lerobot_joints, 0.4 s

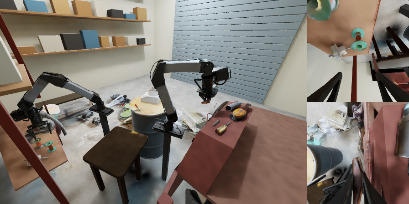R joints -68 68 71 -75 -17 -43, 137 -500 217, 39 -15 -91, -37 -93 -1, 22. L joints 142 136 95 -56 -29 75, -368 481 -31, -21 -46 -86, 90 -43 2, 80. Camera -638 -481 592, 79 36 -49, 42 -91 0
{"right_j1.pos": -68.4, "right_j2.pos": 67.9, "right_j3.pos": 71.1, "right_j4.pos": -75.2, "right_j5.pos": -16.8, "right_j6.pos": -43.5, "right_grip.pos": 24, "left_j1.pos": 141.7, "left_j2.pos": 136.2, "left_j3.pos": 94.6, "left_j4.pos": -56.2, "left_j5.pos": -28.6, "left_j6.pos": 75.2, "left_grip.pos": 87}

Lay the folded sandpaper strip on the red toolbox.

{"right_j1.pos": -83.1, "right_j2.pos": 80.4, "right_j3.pos": 83.1, "right_j4.pos": -81.2, "right_j5.pos": -23.2, "right_j6.pos": -62.6, "right_grip.pos": 0, "left_j1.pos": 141.7, "left_j2.pos": 136.2, "left_j3.pos": 94.6, "left_j4.pos": -56.2, "left_j5.pos": -28.6, "left_j6.pos": 75.2, "left_grip.pos": 88}
